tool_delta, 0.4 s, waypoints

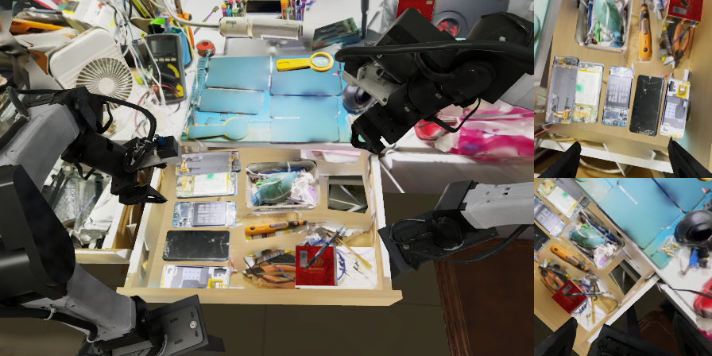R 157 515 362, -27 92 30, 73 -1 68, 85. L -253 621 318, 48 88 2, 13 -5 -99, 77. Camera 714, -5 89 46, 100 6 0

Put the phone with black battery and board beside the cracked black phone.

R500500500500500500499 L451513400517494478515
